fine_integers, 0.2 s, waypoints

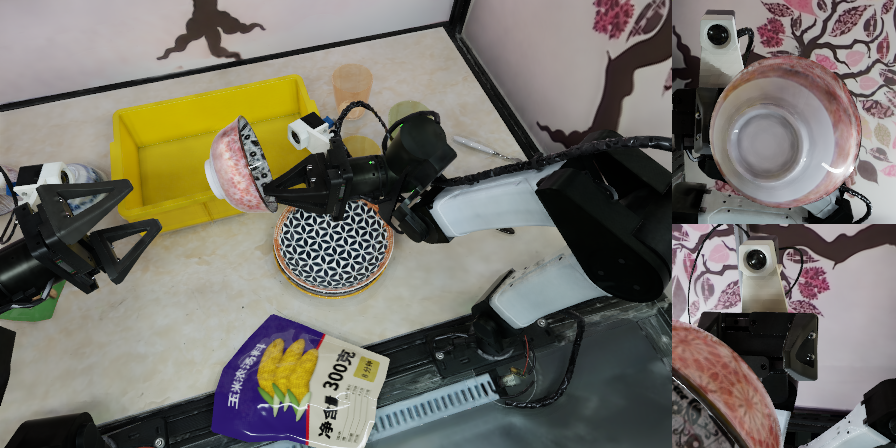R 212 -29 246, 3 99 13, -1 13 -99, 4. L 190 126 302, 31 -95 2, -1 1 100, 75. Camera -112 -12 711, 48 -15 -87, -29 -96 0
21209,-2889,24556,-14418,304,-80,359,19010,12607,30189,15400,2403,2565,7460

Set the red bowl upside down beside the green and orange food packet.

21301,-2841,25038,-14444,358,-100,40,19389,10403,30189,14766,1201,1561,7572
